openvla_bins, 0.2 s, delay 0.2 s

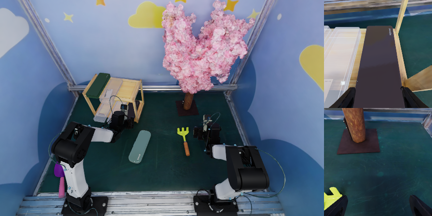R 249 120 951, 3 -31 95, 100 -2 -4, 92. L -219 62 1015, 11 -32 94, 99 12 -8, 69. Camera 885, 1 -63 -77

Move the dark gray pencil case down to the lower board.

128 128 128 128 128 128 255 128 128 128 128 128 128 78
